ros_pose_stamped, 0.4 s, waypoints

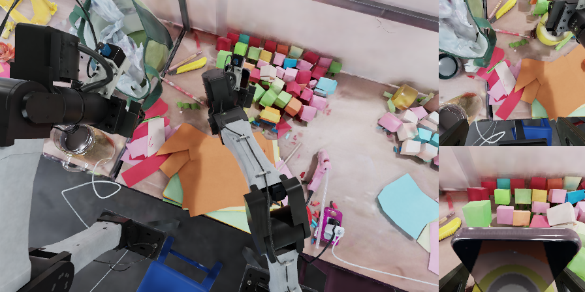R 529 86 113, 83 3 -55, 3 -100 0, 92. L 275 266 304, 42 -3 -91, -4 -100 2, 92. Camera 144 1 768, 26 9 -96, 34 -94 0
right_pose: {position: {x: 0.5293, y: 0.0857, z: 0.1133}, orientation: {x: -0.881, y: -0.015, z: -0.473, w: 0.009}}
right_gripper: {position: 0.0922}
left_pose: {position: {x: 0.2753, y: 0.2661, z: 0.3041}, orientation: {x: 0.977, y: -0.018, z: 0.214, w: 0.014}}
left_gripper: {position: 0.0922}

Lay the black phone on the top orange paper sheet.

right_pose: {position: {x: 0.5293, y: 0.0857, z: 0.1133}, orientation: {x: -0.881, y: -0.013, z: -0.473, w: 0.012}}
right_gripper: {position: 0.0604}
